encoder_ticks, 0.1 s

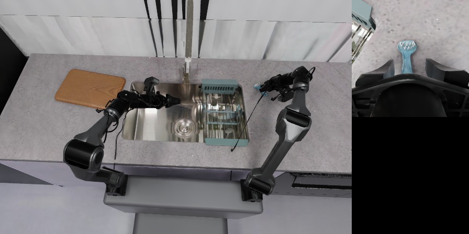R joints -23 125 -109 27 63 115, 503 -415 295, 47 20 -86, 51 -86 8, 50. L joints -15 82 -55 -72 49 40, 304 56 413, 32 -82 -48, 38 57 -73, 53. Camera -193 18 1177, 48 3 -87, 4 -100 -1
1790,3475,808,2358,2765,3357,50,1880,2984,1420,1229,2605,2508,53

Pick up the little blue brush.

1794,3485,819,2361,2748,3351,49,1880,2984,1420,1229,2605,2508,54
